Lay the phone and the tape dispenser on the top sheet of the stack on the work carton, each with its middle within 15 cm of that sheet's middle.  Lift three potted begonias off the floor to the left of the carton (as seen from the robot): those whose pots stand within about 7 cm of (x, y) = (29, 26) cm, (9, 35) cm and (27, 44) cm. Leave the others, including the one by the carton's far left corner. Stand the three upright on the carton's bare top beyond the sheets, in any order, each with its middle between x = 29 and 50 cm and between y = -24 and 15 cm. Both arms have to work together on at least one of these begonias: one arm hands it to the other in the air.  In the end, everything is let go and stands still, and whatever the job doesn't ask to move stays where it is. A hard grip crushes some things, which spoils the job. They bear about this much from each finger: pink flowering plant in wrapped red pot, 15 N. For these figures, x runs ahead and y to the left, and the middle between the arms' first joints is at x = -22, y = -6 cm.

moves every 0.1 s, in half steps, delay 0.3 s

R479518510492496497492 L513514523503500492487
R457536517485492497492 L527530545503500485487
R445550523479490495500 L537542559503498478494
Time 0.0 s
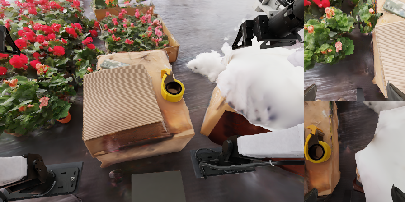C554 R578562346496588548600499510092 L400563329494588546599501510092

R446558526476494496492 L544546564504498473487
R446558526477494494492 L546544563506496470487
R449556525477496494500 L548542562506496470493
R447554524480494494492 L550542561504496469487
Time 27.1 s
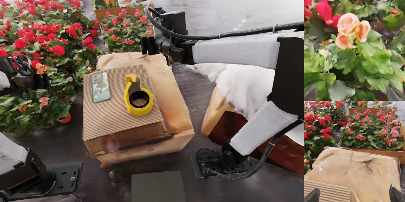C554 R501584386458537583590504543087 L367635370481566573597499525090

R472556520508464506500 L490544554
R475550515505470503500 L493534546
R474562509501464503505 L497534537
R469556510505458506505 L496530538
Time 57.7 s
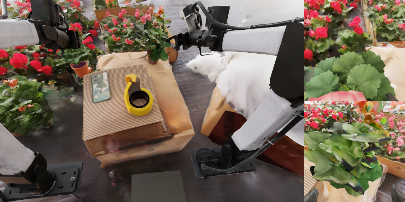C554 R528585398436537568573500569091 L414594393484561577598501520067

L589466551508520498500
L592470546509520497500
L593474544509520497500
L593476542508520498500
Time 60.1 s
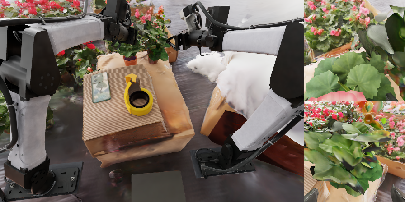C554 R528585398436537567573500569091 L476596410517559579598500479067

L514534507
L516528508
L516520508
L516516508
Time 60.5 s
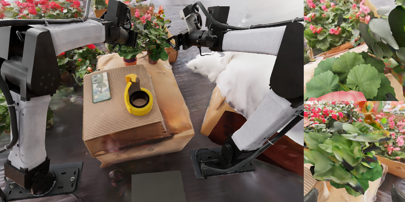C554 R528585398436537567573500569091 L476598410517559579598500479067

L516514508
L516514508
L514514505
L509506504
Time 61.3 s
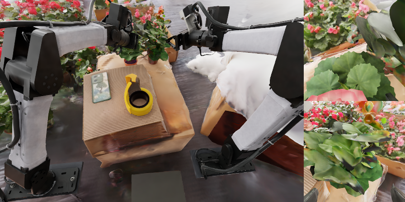C554 R528585398436537567573500569091 L477601411517558579598501478067

L504502501
L506502499
L506502499
L504502498
L504502498
L504502498
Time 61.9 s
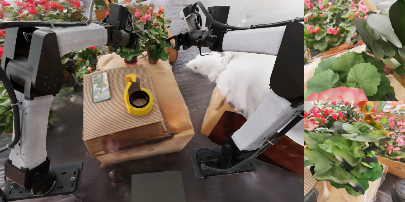C554 R528585398436537567573500569091 L477601411518558580597501478067

L504502498
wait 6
L500502500500500500525
L498502499500500500525
L496498499500498500514
L486494503
L477470470
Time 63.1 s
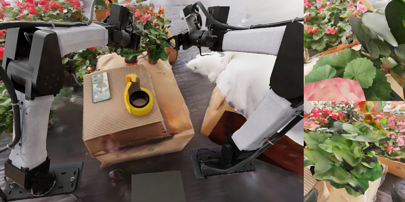C554 R528585398436537567573500569091 L479601411519558579597500476084

L469448435
L452436418504500501500
L445414424510504500500
L446418441511506498500
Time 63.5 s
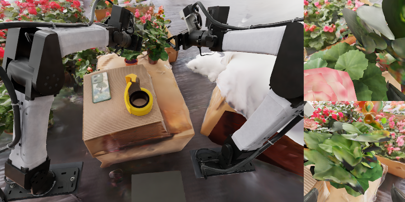C554 R528585398436537567573500569091 L479603408519561577597500476090

L434458462509512501500
L416494481505516503500
L404518488503520507500
L409520488504526505500
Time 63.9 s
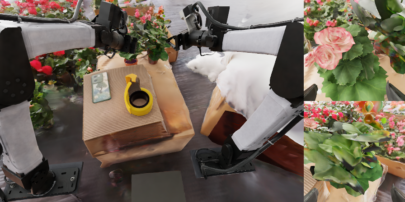C554 R528585398436537567573500569091 L474596396523560577596498473091

L417510487507530505500
L424502487509532504500
L424500487509532504500
L425504485509532504500
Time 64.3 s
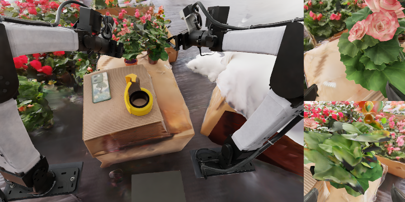C554 R528585398436537567573500569091 L457604395529563572594497465091

L427506486508532506500
L427514486508534506500
L427526486505534506500
L426538488504534505500
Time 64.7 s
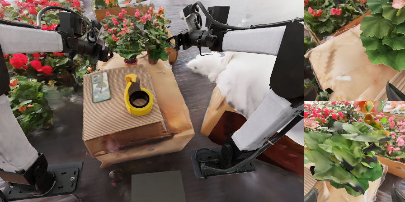C554 R528585398436537567573500569091 L446607395537563569589497455091

L425542490504534505500
L426526498508534506500
L425512504514534505500
L425510507515534506500
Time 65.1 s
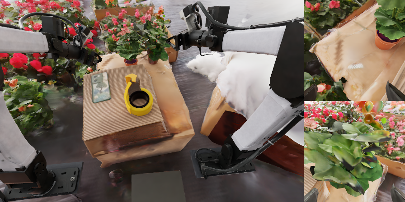C554 R528585398436537567573500569091 L433614392545564562583496444091

L423514506515534506500
L422518505515534506500
L421518506517534507500
L419518508520534506500
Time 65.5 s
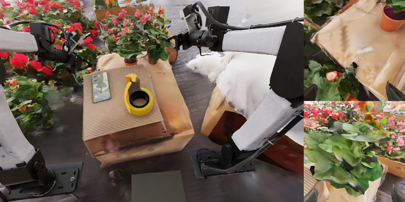C554 R528585398436537567573500569091 L420620391553566553575493434091

L427514508520532506500
L434514508520530506500
L443512509520526506500
L449510511520524506500
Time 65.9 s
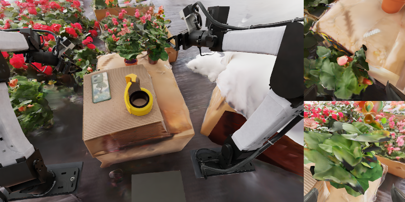C554 R528585398436537567573500569091 L408627391560566544565491425091

L458506508518518505500
L472508512518514505500
L484508513514510505500
L490510510511508502500
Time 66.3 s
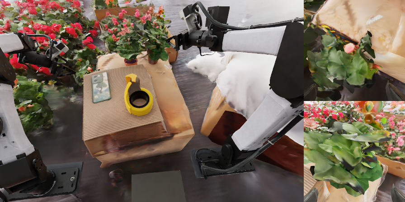C554 R528585398436537567573500569091 L400631391565566539557493418091

L492510509507508500500
L494510508507506500500
L493510510509506501500
L496508509506506502500
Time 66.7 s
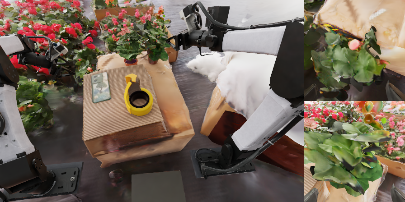C554 R528585398436537567573500569091 L398634393565565538553497415091

L494504508506506502500
L494500505506504502500
L492496504507502500500
L493494503507502500500
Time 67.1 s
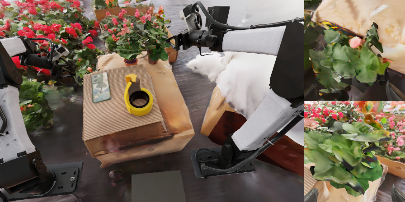C554 R528585398436537567573500569091 L398636394566565537552497414091

L494496501504502501500
L494496501504502501500
L496496502
L498496503
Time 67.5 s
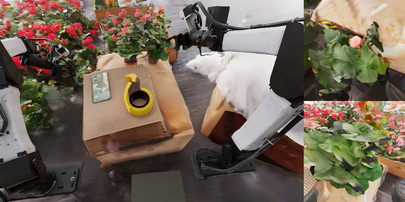C554 R528585398436537567573500569091 L398637394566565537551497414091

L499496502
hold
hold
hold
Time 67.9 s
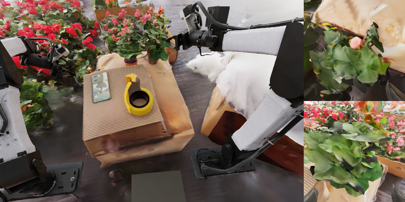C554 R528585398436537567573500569091 L398636394566565537550499413091

L518522510
L538542519
L537544513
L559562506487498494500
L561568510487498494500
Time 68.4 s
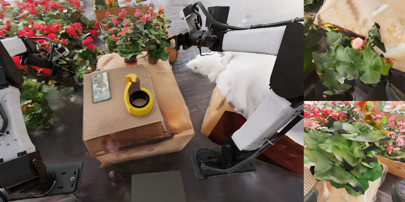C554 R528585398436537567573500569091 L397636396565564540550503413091

L550560505486496495500
L548558501485496494500
L541552504488494497500
L535550505488494497500
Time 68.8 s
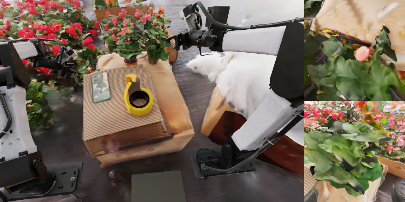C554 R528585398436537567573500569091 L405643401566563541548505413091

L534548499485494497500
L523540494487496498500
L518532498490496500500
L514526500492496502500
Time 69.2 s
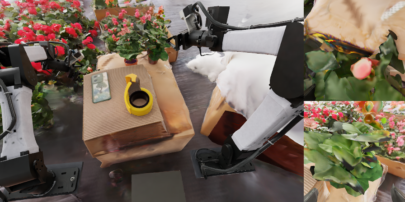C554 R528585398436537567573500569091 L411648403567562540549504413091

L516526501492496502500
L518526502493496503500
L517524507495496504500
L515522506493496503500
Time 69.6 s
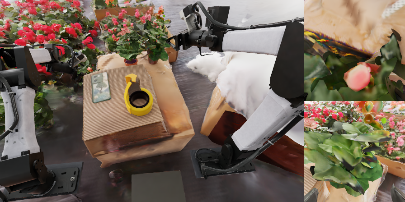C554 R528585398436537567573500569091 L413651403568563539549501413091

L513524502492496502500
L508518503493496503500
L502508504496496502500
L501502506
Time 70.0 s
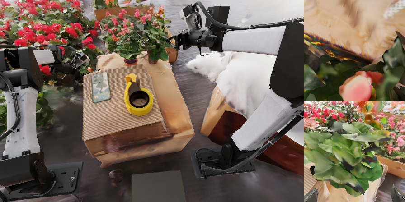C554 R528585398436537567573500569091 L416654404568563538549500413091

L501502506
L501502506498496503495
L502502504499496504495
L502502504501498503492
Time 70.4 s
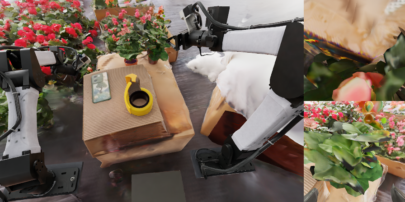C554 R528585398436537567573500569091 L416655404568563537549499413091

L502502497497498501492
L500502493497500501492
L499500494497500501492
L499500494498500499492
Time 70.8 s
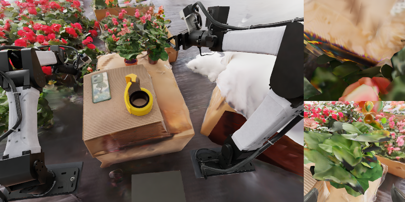C554 R528585398436537567573500569091 L416655405566564539550500414083

L499500497500500500492
L499500497500500500492
L499498497500500500492
L499498497500500500492
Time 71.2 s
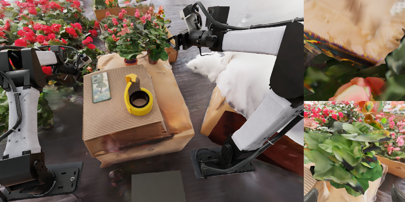C554 R528585398436537567573500569091 L417656405566565538550499414070

L499498497500500500492
L498498499500500500492
L498498499500500500495
L498498499500500500495
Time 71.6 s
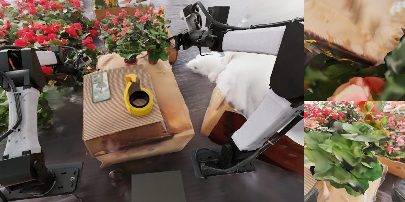C554 R528585398436537567573500569091 L417656405566564538550499414065

L498498499500500500506
L500498500
hold
hold
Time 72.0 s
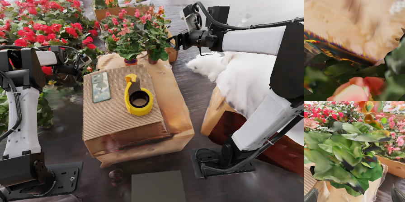C554 R528585398436537567573500569091 L417656405566564538550499414064

L477480499500494500500
L455464498500486500500
L442436499500480500500
L429408508503476499500
L443364517507474500500
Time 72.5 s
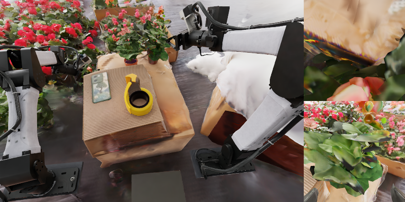C554 R528585398436537567573500569091 L416656404566565538551499414064

L465328522512476501500
L487354523513484499500
L493354522513486499500
L497360512507484497500
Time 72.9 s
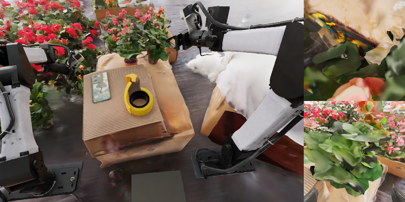C554 R528585398436537567573500569091 L407648401560568542561495421064

L497348508505480496500
L497324515511478498500
L498354518513484499500
L504352519513484499500
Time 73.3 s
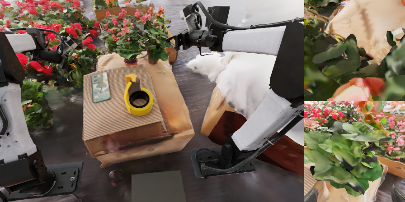C554 R528585398436537567573500569091 L406630402556568548567496426064

L510344521513484499500
L521322522514482500500
L516338526521486502500
L522328525524484504500
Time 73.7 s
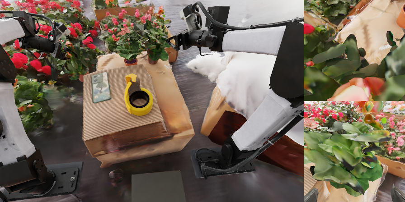C554 R528585398436537567573500569091 L405613401551569550575492434064

L550350522518478502500
L579362523516472501500
L597386525516472501500
L596416519514470497500
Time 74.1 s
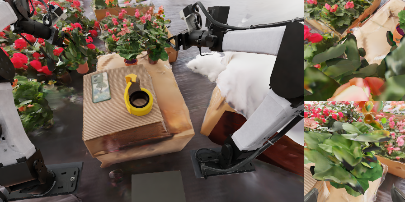C554 R528585398436537567573500569091 L408598403547569556579495440064

L578452514505470496500
L566476513502468497500
L564480517504468498500
L565470518508470498500
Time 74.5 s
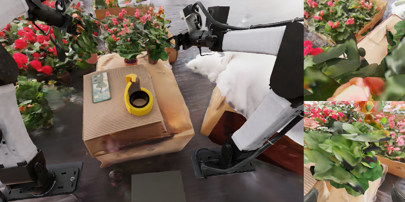C554 R528585398436537567573500569091 L425586406540566564585500447064

L565468518511472498500
L558470518513472499500
L543472515511474498500
L521480512511480498500
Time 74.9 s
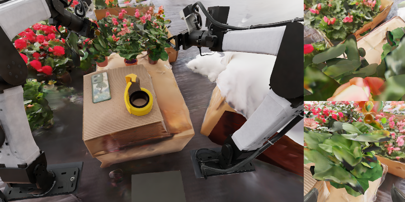C554 R528585398436537567573500569091 L438591408532569565591498458064

L504484515513484499500
L498488511510488500500
L495476511513492499500
L495476511513494499500
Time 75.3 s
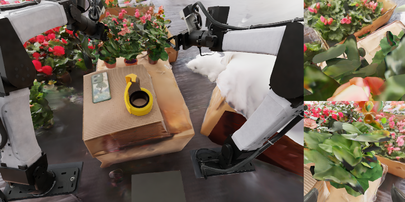C554 R528585398436537567573500569091 L447596409526569567594498465064

L496482509510496500500
L496486509509496501500
L496492509509496501500
L496498509506496502500
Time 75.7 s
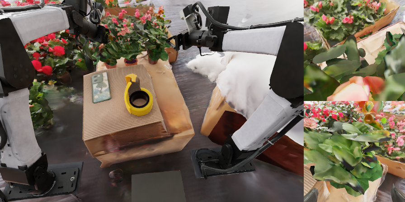C554 R528585398436537567573500569091 L447597409525568569594498467064

L496504509504496501500
L497504508
L495504507
L495504507
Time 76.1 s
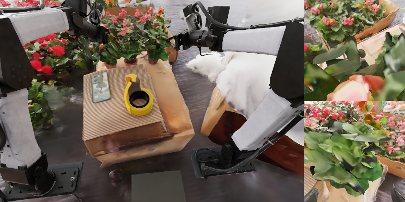C554 R528585398436537567573500569091 L447597409526566571595498467064

L495506507
L495504507
L495504507
L495504507
